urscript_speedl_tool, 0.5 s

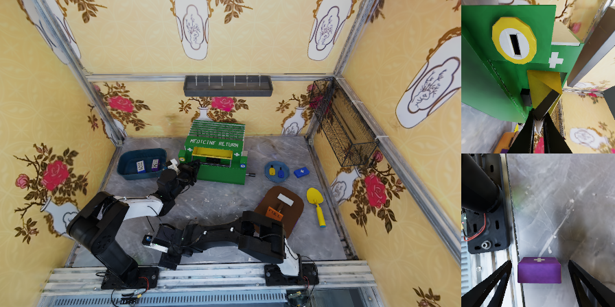R -241 853 209, -51 86 6, 12 0 99, 85. L -142 709 538, 47 9 88, 2 -100 9, 12. Camera 895, 1 77 64, 100 -1 0

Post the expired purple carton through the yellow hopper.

speedl(in_tool([0.000, -0.001, 0.000, 0.00, 0.01, 0.00]), a=5) # right
rq_move(23) # right
speedl(in_tool([-0.001, -0.002, -0.001, 0.00, 0.00, 0.00]), a=5) # left
rq_move(230) # left
